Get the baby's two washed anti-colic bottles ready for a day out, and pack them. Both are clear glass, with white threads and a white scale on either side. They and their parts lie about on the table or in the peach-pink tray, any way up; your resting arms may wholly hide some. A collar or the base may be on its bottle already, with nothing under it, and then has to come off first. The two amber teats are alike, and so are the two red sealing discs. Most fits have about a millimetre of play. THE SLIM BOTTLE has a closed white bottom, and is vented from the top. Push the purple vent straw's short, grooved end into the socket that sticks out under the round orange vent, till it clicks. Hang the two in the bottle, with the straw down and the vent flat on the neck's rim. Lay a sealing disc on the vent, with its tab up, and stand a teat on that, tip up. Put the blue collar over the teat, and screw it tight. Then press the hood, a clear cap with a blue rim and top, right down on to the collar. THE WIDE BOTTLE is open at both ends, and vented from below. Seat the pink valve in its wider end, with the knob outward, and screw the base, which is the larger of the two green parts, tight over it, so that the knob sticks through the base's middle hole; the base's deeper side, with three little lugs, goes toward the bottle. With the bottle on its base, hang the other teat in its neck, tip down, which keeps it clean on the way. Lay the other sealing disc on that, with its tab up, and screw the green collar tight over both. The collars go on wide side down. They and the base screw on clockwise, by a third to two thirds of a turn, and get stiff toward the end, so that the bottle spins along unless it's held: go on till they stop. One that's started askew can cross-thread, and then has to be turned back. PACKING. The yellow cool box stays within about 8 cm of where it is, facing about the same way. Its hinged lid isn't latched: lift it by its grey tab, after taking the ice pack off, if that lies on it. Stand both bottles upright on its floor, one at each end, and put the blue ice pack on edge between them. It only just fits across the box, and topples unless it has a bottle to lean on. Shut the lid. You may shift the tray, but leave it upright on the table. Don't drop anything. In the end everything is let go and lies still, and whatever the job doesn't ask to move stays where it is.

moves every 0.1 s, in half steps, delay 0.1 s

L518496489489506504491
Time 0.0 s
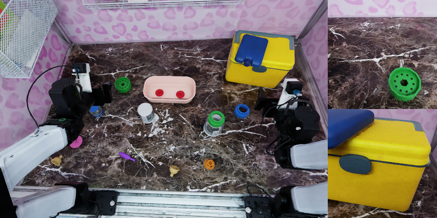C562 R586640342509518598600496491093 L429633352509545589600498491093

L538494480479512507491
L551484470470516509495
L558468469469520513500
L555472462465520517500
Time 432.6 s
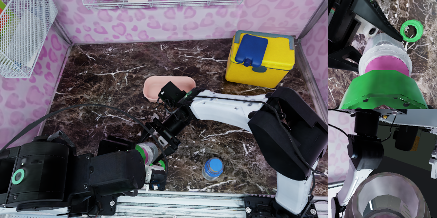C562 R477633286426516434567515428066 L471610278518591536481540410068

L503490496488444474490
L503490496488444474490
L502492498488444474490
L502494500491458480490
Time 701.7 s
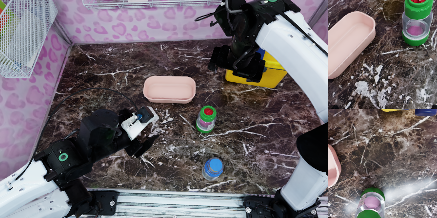C562 R545618343505598521592504462092 L478627307560561552554517418081

R540490555512500490500
R537494561514500490500
R537498569518498491500
R542498578520498491500
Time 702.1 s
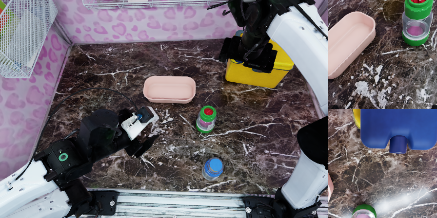C562 R553616350510596526592502461092 L478627307560560552554517418081

R537500571517500493500
R532500566517500493500
R523500560517498495500
R519500558515498494500
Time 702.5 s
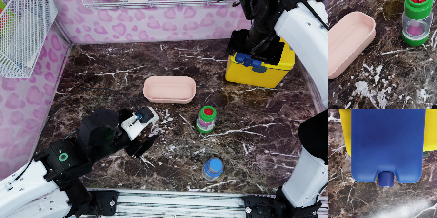C562 R560615357513593533592501460092 L478627307560560552554517418081

R520502554513500494500
R514504549511500496500
R509504542511500498500
R508502540511500498500
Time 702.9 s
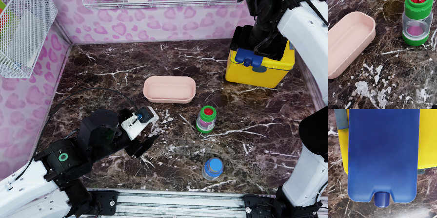C562 R564615362515591537592501461092 L478627307560560552554517418081

R508500538511500498500
R508502538509500497500
R510504538509500497500
R506506535507500497500
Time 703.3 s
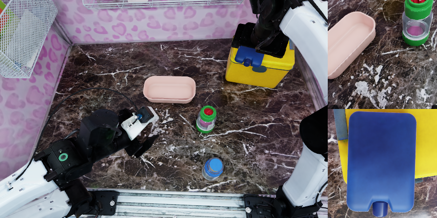C562 R565615364516590540592501461092 L478627307560560552554517418081

R503504531506500499500
R498504526
R498504524
R498504524
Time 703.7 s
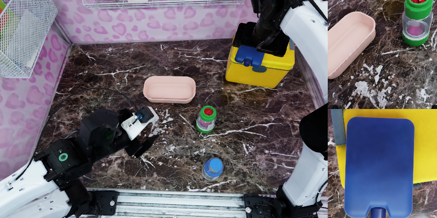C562 R566615365517590541592501461092 L478627307560560552554517418081

R498504524
R497504520
R498502514
R499500506
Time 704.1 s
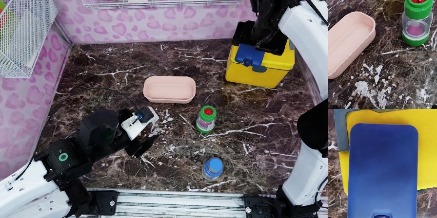C562 R566616367517589542592501461092 L478627307560560552554517418081

hold
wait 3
R503512507
R506522513502502500500
R506526515
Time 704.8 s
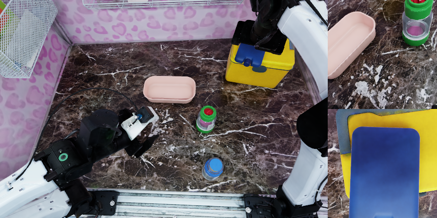C562 R566615369516588544592502461092 L478627307560560552554517418081

R506536513
R506538511496502497500
R507536509
R507534507
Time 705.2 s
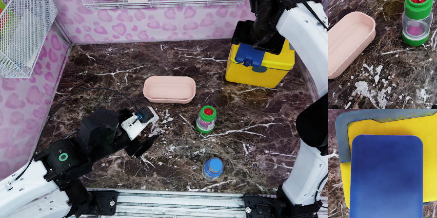C562 R567618371517588545592503460093 L478627307560560552554517418081

R506532503496502499500
R506532503
R505534505
R506530503
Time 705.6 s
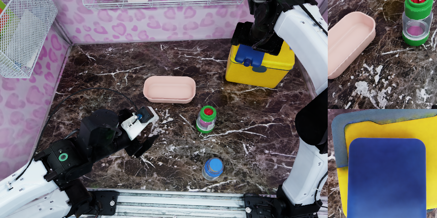C562 R567620373518587545591503459093 L478627307560560552554517418081

R504526499
R503522496
R501520494
R501520494
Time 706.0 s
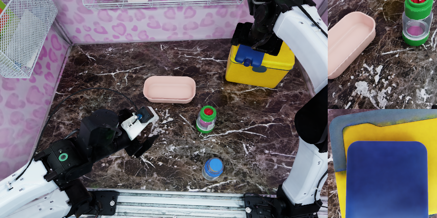C562 R568621374518587545591503459093 L478627307560560552554517418081

R501520494
R501516494
R501510496
R500506498
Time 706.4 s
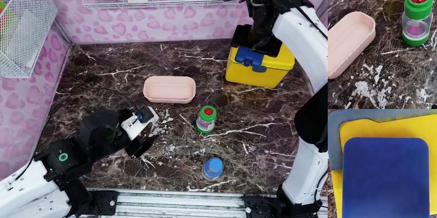C562 R568623373518588544591502459093 L478627307560560552554517418081

hold
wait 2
R498504502502502500500
R497508504
R499512506
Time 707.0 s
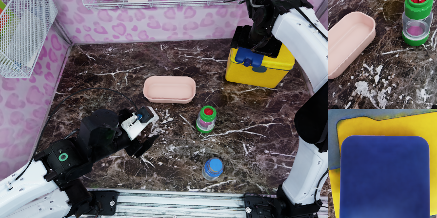C562 R568624373518588543591502459093 L478627307560560552554517418081

R501510508
R500510510
R502514511
R503510509
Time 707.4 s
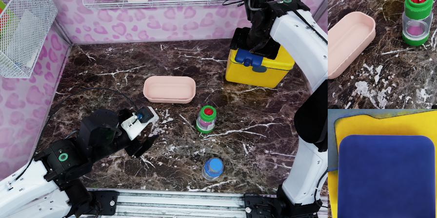C562 R568626374518588544591502459093 L478627307560560552554517418081

R505512509
R505510509
R503508509
R501508506
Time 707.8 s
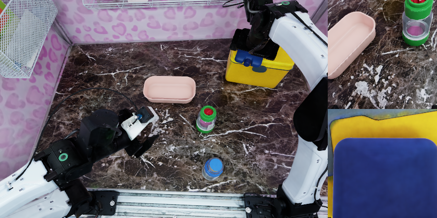C562 R569628375518588544591502458093 L478627307560560552554517418081

R501506506
R499504504
hold
hold
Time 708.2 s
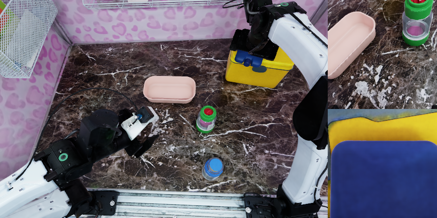C562 R569629376518588544591502458093 L478627307560560552554517418081

hold
hold
R500500500500500500460
R500500500500500500460
R500500500500500500460
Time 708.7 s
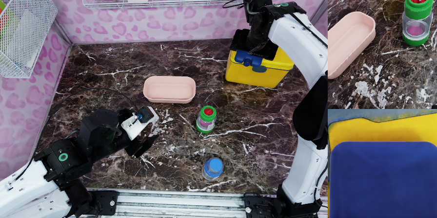C562 R569629376519588544591502458090 L478627307560560552554517418081

R500500500500500500460
R500500500500500500460
hold
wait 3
R493478495502498500490 L504488513489504494465
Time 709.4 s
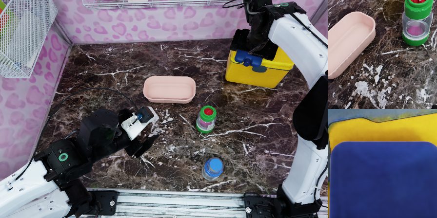C562 R569629376519588544591502458090 L478627307560560552554517418081

R487456490504496499490 L508478524478508488465
R471436477510490500490 L515464533468514483482
R459416463516488499490 L522456528465520478500
R459414463518488499490 L523466506473522481500
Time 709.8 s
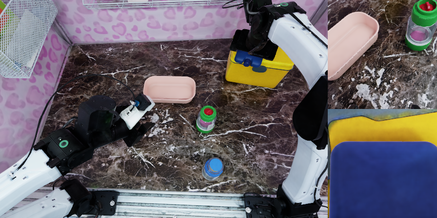C562 R568629375518588544591501459090 L478624313563562547555506417047

R450402458529484499490 L525474498470522483500
R450396459537484498490 L523478498468522483500
R448400457539484498490 L519472509466520482500
R441392464545482499490 L516470511466520482500
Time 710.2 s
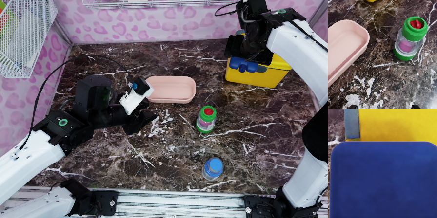C562 R560625366515587548595502468090 L480620317571561535550491414047

R438388470549482500490 L519468505465522480500
R442392470549482500490 L520468503465522480500
R440396468551482500490 L517468505463520480500
R439400466550482502490 L517466505463520480500
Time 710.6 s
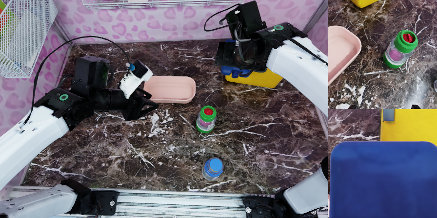C562 R550618358509580559598504480090 L482615323578558522544474414047

R442406468548484502490 L515468505463520480500
R440414468550484504490 L515468505463520480500
R439422466552484504490 L514468504459520479500
R444428469550486506490 L512468504463520480500
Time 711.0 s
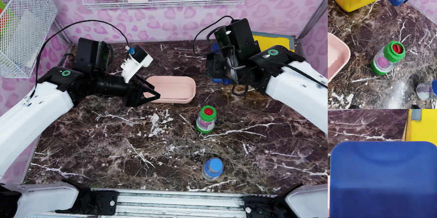C562 R540616349502572570600503493090 L484611328584553509536458416047

R442432470551486508490 L512468502463518480500
R442434472555486511490 L510468500461518479500
R442438470553488511490 L510468500463516480500
R438438470553486513490 L508472501465516480500
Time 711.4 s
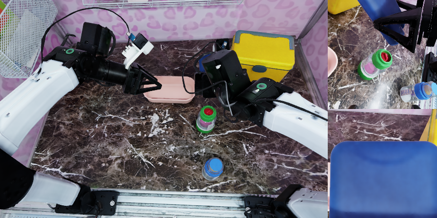C562 R530619341495563578600500506090 L486607333588547497527444421047

R439432474552488517490 L505476497466514482500
R445430475550490518490 L505478495470512485500
R461422488543496519490 L502482490476510488500
R469420493541498521490 L502484488480508489500
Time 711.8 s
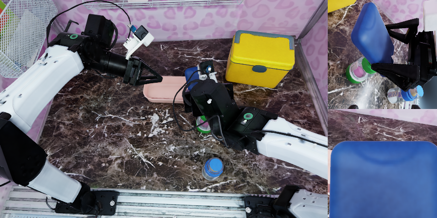C562 R521623334487553584598497518090 L487604335591541488520435427047

R475420494539498521490 L500486490482506489500
R473428490535498520490 L499488494483506491500
R475430490531498519490 L500490498485504492500
R479428495529500521490 L500490498485504492500
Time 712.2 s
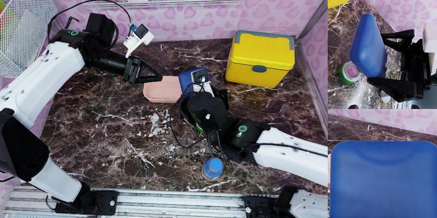C562 R517623331483546587597495522090 L487603335591538485517431429047

R484428497527500521490 L499492496487504492500
R486432498525500520490 L499494496487504494500
R485436495525500520490 L499494496489504494500
R483438493523500520490 L499494496489502494500
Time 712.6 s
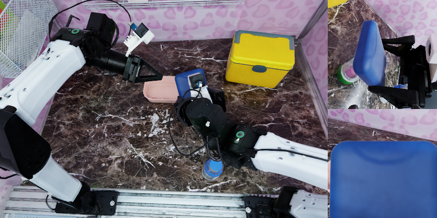C562 R515622330480541589597494524090 L488603335591537484516430430047

R483438493523500520490 L499494496489502494500
R488436498521502520490 L499494496491502494500
R493438503519504519490 L499496496492502497500
R497440506517504519490 L501498496
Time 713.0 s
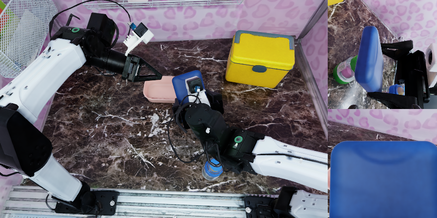C562 R513622328478538590596494526090 L487602335592535482514427433047

R497442504516504517490
R497444504514502516490
R498448502512502516490
R496454501510502514490
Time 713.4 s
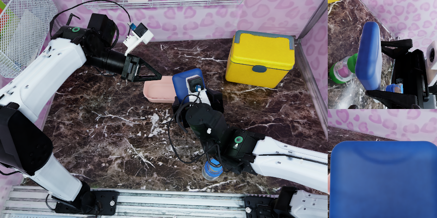C562 R513620329478535591597496525090 L487602335592534481513426434047

R496466501509502509490
R495480503503500507490
R495488503
R495492503
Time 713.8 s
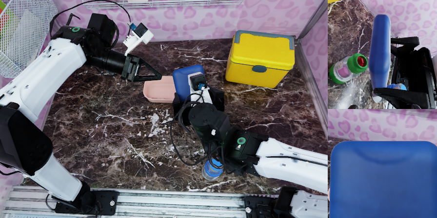C562 R513616329477530593597499524090 L487602335592534481513426434047

R498496502
hold
R500504500
R498504498
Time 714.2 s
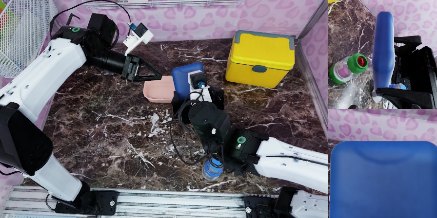C562 R512614329477529593597500524090 L487602335592534481513426434047

R498504498
R498504498
R500504500
hold
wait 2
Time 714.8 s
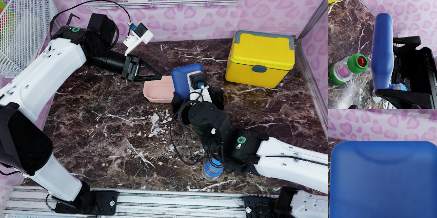C562 R512615329476530592597500525090 L487602335592534481513426434047

hold
hold
L516508499502500500500
L535516496504502499500
L543524495
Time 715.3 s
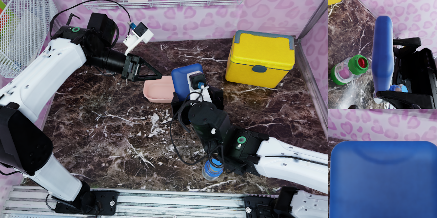C562 R512615329476530592597500525090 L488602335592533481513427433047

L544524491
L533516495
L518506501
L514504500
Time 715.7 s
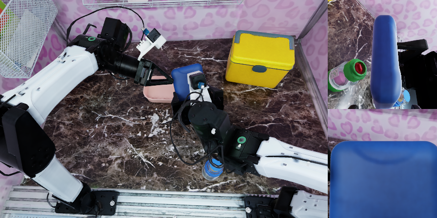C562 R512615329476530592597500525090 L496606334592533478510427433047

L512500498
L513504494
L515504492504498503500
L511500492
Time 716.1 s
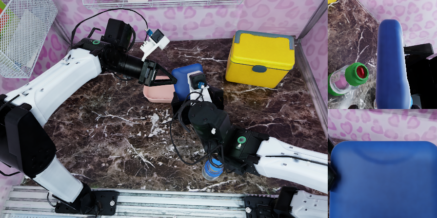C562 R512615329476530592597500525090 L498608334592533479511427433047

L509498493
L507502493
L505502495
L501500494
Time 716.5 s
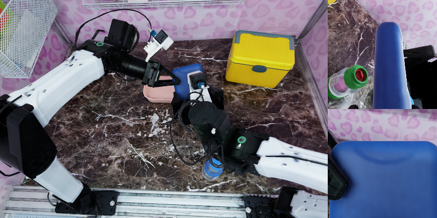C562 R512615329476530592597500525090 L500608334592533479511428432047

L499498496
L497498495
L497498493
L497498493
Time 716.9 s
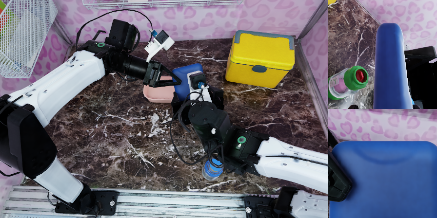C562 R512615329476530592597500525090 L500608334592533480511428432047

L497496493
L497492495
L498494498
hold
